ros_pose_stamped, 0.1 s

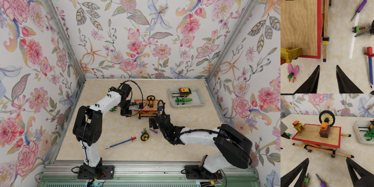R 306 -53 104, 84 23 -49, 23 -97 -5, 90. L 339 127 92, 7 -25 -96, -100 -4 -7, 39. Camera -137 60 876, 64 -1 -77, 0 -100 1
right_pose: {position: {x: 0.3064, y: -0.0526, z: 0.1042}, orientation: {x: -0.858, y: -0.086, z: -0.499, w: 0.081}}
right_gripper: {position: 0.0901}
left_pose: {position: {x: 0.3395, y: 0.1267, z: 0.0917}, orientation: {x: 0.711, y: -0.691, z: 0.115, w: 0.066}}
left_gripper: {position: 0.0388}

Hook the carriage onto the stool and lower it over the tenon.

right_pose: {position: {x: 0.3266, y: -0.0742, z: 0.1283}, orientation: {x: -0.865, y: -0.092, z: -0.487, w: 0.072}}
left_pose: {position: {x: 0.3207, y: 0.1417, z: 0.1081}, orientation: {x: 0.741, y: -0.649, z: 0.158, w: 0.074}}
left_gripper: {position: 0.0405}
